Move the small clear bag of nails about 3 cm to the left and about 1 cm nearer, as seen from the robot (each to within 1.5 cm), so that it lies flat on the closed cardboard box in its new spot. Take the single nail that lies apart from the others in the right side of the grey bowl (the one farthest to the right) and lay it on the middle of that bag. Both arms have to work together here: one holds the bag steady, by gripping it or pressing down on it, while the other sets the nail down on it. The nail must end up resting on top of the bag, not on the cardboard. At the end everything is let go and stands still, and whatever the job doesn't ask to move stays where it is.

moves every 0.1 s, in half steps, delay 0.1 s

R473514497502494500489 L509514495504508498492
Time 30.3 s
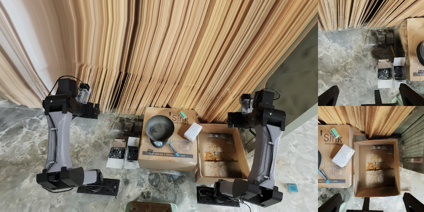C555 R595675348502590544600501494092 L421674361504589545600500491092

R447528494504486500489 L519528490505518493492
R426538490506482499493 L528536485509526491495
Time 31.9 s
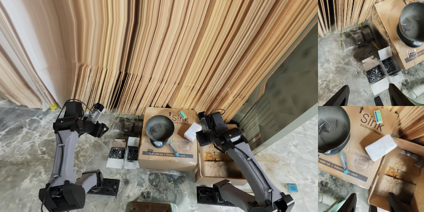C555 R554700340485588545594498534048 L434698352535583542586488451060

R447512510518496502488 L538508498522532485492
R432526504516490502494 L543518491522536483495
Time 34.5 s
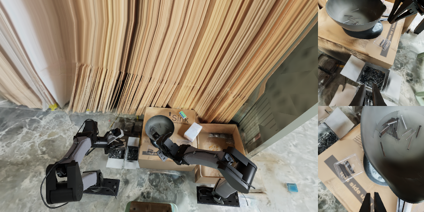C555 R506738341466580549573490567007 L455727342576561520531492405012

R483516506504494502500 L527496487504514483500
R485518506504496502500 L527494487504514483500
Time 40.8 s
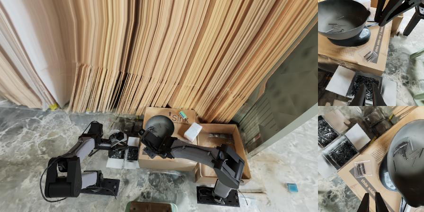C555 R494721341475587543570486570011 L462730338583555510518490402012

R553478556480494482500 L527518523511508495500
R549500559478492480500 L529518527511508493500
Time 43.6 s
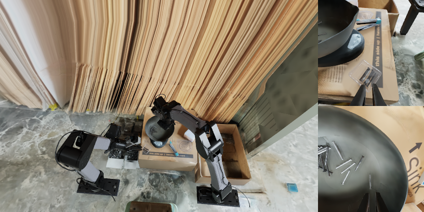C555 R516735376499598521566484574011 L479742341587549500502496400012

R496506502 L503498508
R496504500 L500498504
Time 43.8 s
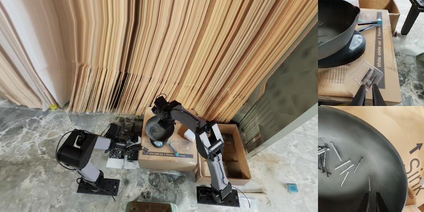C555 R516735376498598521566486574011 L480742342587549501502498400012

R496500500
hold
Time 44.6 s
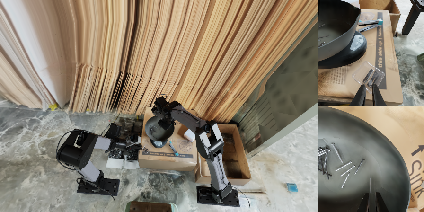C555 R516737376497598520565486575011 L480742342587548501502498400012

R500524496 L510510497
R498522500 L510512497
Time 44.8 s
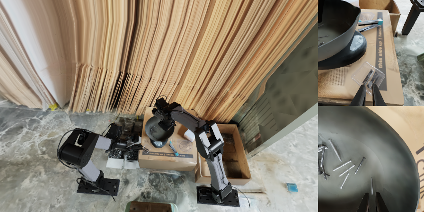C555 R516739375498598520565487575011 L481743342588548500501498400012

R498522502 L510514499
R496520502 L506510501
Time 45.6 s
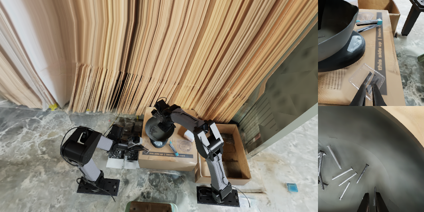C555 R514742376494598521565488575011 L482744342588548500501498400012

R509520489498504496500
R509520489497504494500
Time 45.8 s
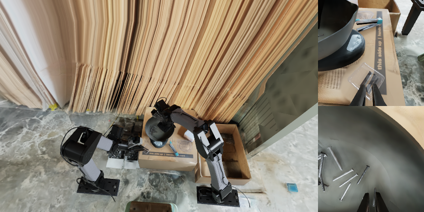C555 R514742376494598521565488575011 L482745342588548500502498400012

R509520489497504494500
R509520487497504494495
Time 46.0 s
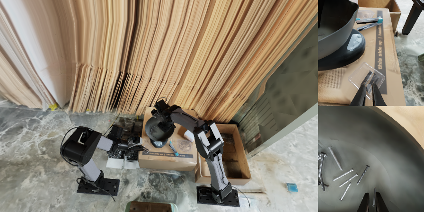C555 R514742376494598521565488575011 L482745342587549501502498400012

R509520487497504494495
R511520489497504494495
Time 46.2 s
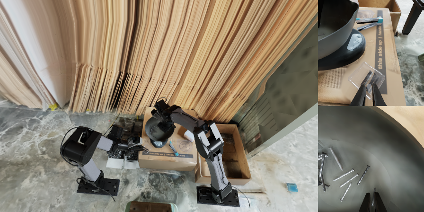C555 R514742376493598521565488575003 L482745342587549501502498400012

R513520490497504494500
R513520490497504492500
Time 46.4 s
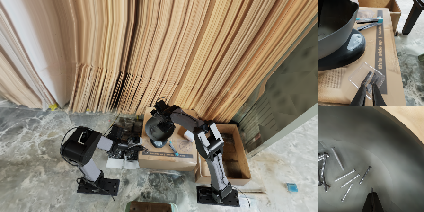C555 R514742376493598521565488575002 L482745342587549501502498400012

R513520490497504492500
R513520490497504492500
R513506490497504492500
R511492493497504492500
R507468487497504492500
R502442486497504494500
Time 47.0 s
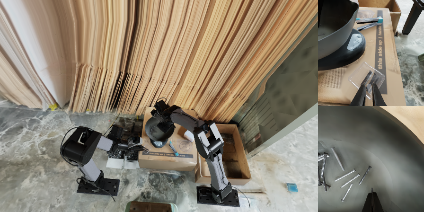C555 R514742375493598521565489575002 L482745342587549501502498400012

R496418480499504494500
R492400481502506496500
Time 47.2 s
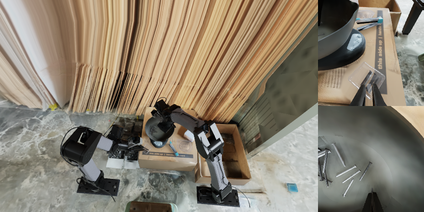C555 R514739375494598519565489575002 L482745342587549501502498400012

R491396473504504498500
R493398471504504498500
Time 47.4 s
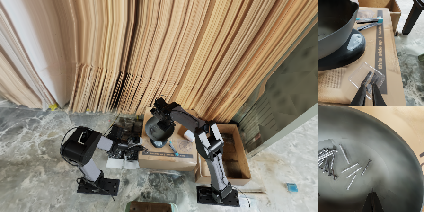C555 R513735374495598518565489575002 L482745342587549501502498400012

R497402472504504498500
R500412482506506499500
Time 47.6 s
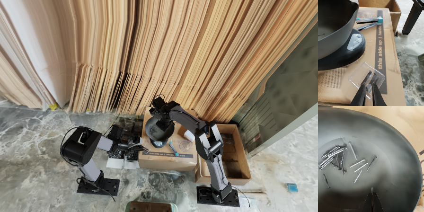C555 R512732372496598517565490576002 L482745342587549501502498400012

R500416484508506499500
R502422484508504499500
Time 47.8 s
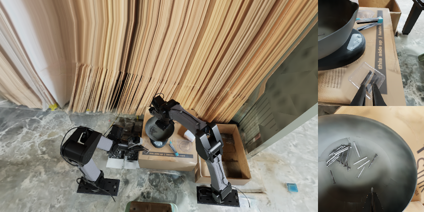C555 R512730372496599516565490575002 L482745342587549501502498400012

R498420484508504499500
R498420486510504501500
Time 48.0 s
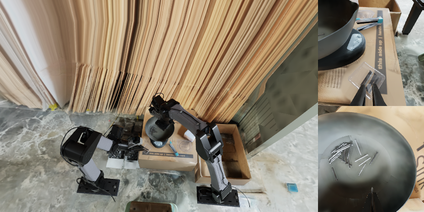C555 R512728371497599516565490575002 L482745342587549501502498400012

R499422488510504501500
R501424488510504501500
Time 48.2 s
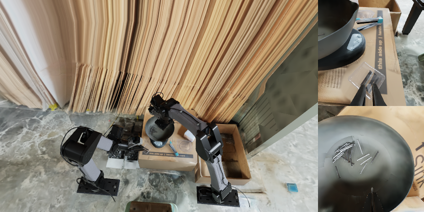C555 R511726370497599516565490575002 L482745342587549501502498400012

R501424490510504501500
R501426490510504501500
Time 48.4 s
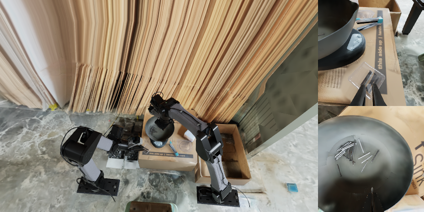C555 R511725370497599516565490575002 L482745342587549501502498400012

R501432490510504501500
R501438490510504501500
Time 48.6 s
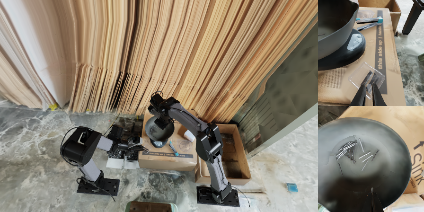C555 R511724370497599516565490575002 L482745342587549501502498400012

R503442492510504501500
R503442494510504503500
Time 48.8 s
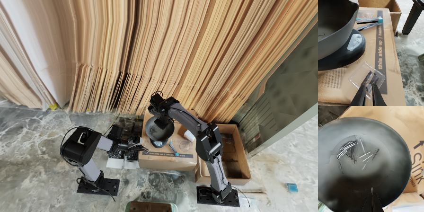C555 R511724369497599516565490575002 L482745342587549501502498400012

R502442496510504503500
R502442496510504503500
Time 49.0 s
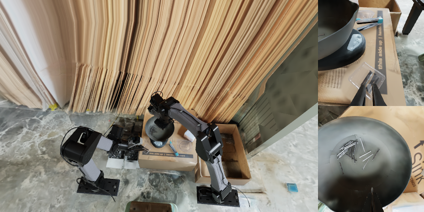C555 R511723369497599516565490575002 L482745342587549501502498400012

R502448496510502503500
R502466496508502501500
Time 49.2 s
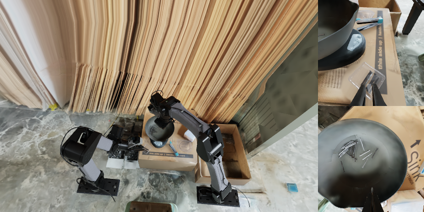C555 R511718369496598519566488574002 L482745342587549501502498400012

R502488498
R502506500
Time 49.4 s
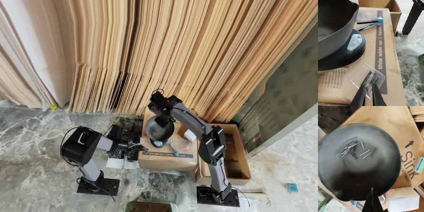C555 R511715369495598522566487574002 L482745342587549501502498400012

R500512502
R498512502
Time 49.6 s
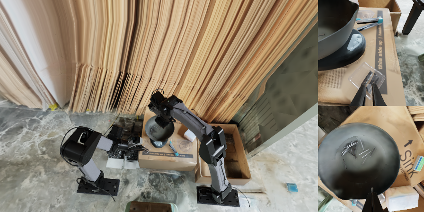C555 R511715369496598521567487573002 L482745342587549501502498400012

R498512502
R498512502
R498512502
R498512502
R498510502
R498510502
R498510500
R498508500
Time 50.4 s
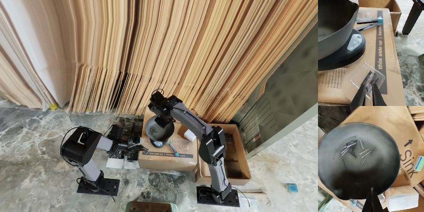C555 R511716369496598521567487573002 L482745342587549501502498400012

R500504500
hold
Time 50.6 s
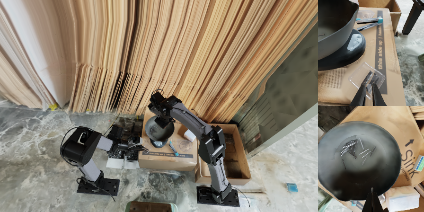C555 R511716369497598521567487573002 L482745342587549501502498400012

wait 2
L502504500
L504508502
L504512502
L504516502
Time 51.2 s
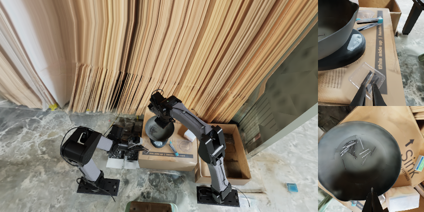C555 R511716369497598521567487573002 L482745342587548501502499400012

L502520502
L502522500
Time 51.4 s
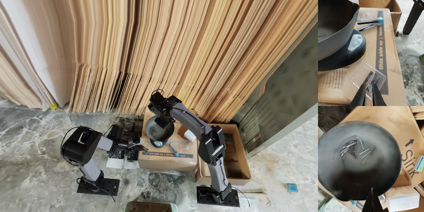C555 R511716369497598521567487573002 L482745342587548501502499400012

L502522500
L500522498
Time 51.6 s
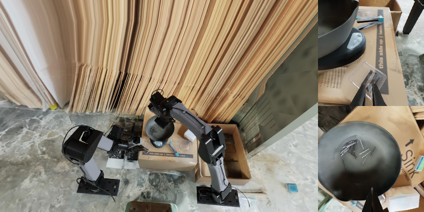C555 R511716369497598521567487573002 L482746342588548501502499400012

L500524498
L498528496
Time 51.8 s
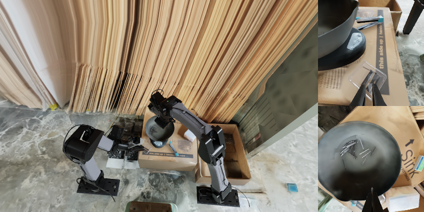C555 R511716369497598521567487573002 L482746342588547501501500400012

L500500500500500500500
L500500500500500500500
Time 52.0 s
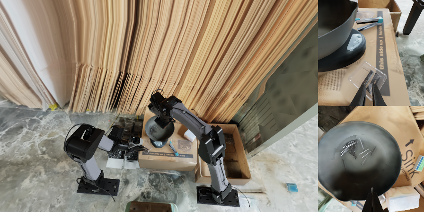C555 R511716369497598521567487573002 L483746342589546501501501400012

hold
L500504500
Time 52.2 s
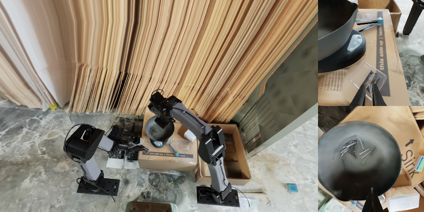C555 R511716369497598521567487573002 L483746342589546501501501400012

R483502476503508512500 L498506498
R469504453506514521500 L498508498
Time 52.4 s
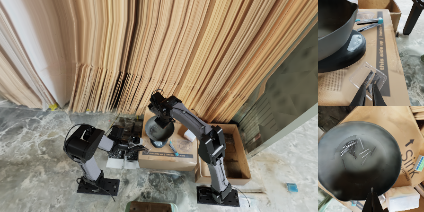C555 R511717368497598520567487573002 L483746342589546501501501400012

R452496435510520533500 L498508498
R434468437519524546500 L497508494
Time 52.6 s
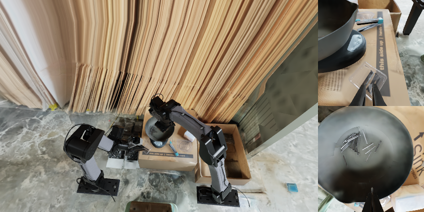C555 R511723361498598517569489572002 L483746342589546501501501400012

R423456446522530556500 L495508493
R424458450523532558500 L495508489
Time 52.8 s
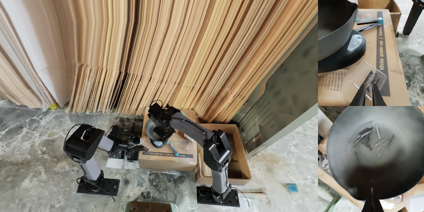C555 R508722354490597522573492568002 L483746342589546501501501400012

R422468452520532556500 L492506487
R422472450518532556500 L492506485
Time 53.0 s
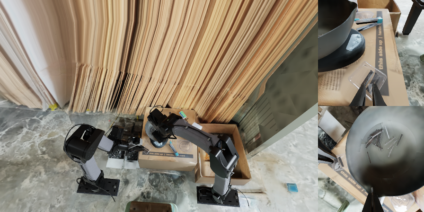C555 R504722348483595526578497563002 L482746342589546501501501400012

R418482455518532556500 L492506485
R419490461518532556500 L492506485
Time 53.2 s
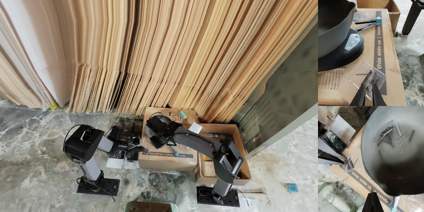C555 R500724342476593528581503559002 L482746341589546501501500400012

R434484485517528546500 L494506487
R440500507516524538500 L495506489
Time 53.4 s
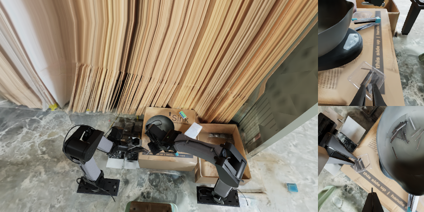C555 R496727336470590531583509555002 L482746340589546501501500400012

R446508522516520534500 L495506491
R452522522515518528500 L495506491
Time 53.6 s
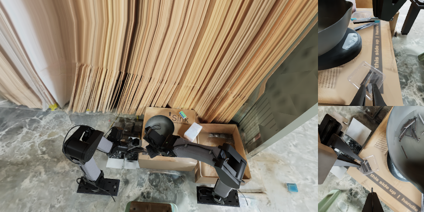C555 R493729337466588534584513552002 L482746340589546501501500400012

R462518520512514521500 L495506493
R462520518510510517500 L495506493
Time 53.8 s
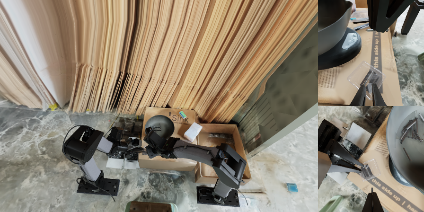C555 R492732337464586536585515550002 L482746339589546501501500400012

R466518520510508517500 L495506494
R470522518508508515500 L495504494
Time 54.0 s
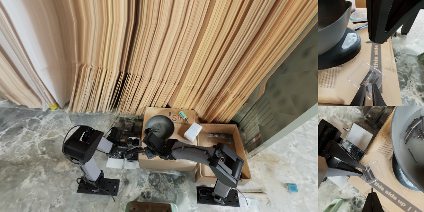C555 R490734337463585537586516549002 L482746339589546501501500400012

R474522515507506511500 L495504494
R473516513507506511500 L498504496
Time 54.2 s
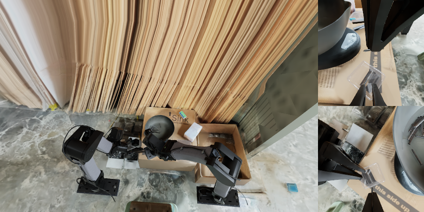C555 R489737337462585537586517549002 L481746339589546500500501400012

R475510513507506511500 L498504498
R477508513507506509500 L498504498
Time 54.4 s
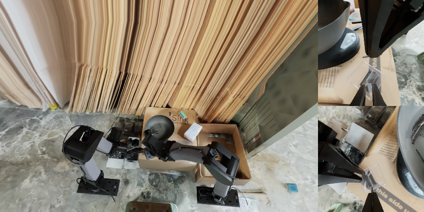C555 R488738338462584538586517548002 L481746339589546500500501400012

R479510512507504509500 L498504498
R481512512507504509500 L498504498
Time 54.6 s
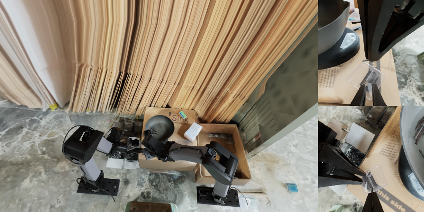C555 R488739338461584538586518548002 L481746339589546500500501400012

R483508510507504509500 L498504498
R483502510507504507500 L498504498
